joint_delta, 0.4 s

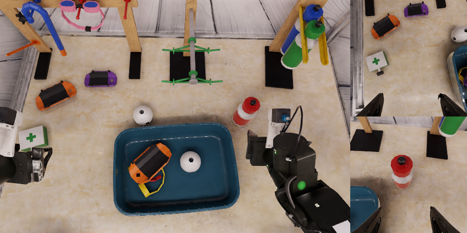R joints 20 65 41 -19 15 11, 324 -234 154, 75 0 -66, 2 -100 3, 67. L joints 9 60 65 -63 7 12, 255 327 224, 54 -4 -84, -8 -100 0, 79. Camera 154 -4 754, 34 1 -94, 2 -100 0

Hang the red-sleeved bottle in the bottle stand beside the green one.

R486527488630477484501 L500500500500500500501
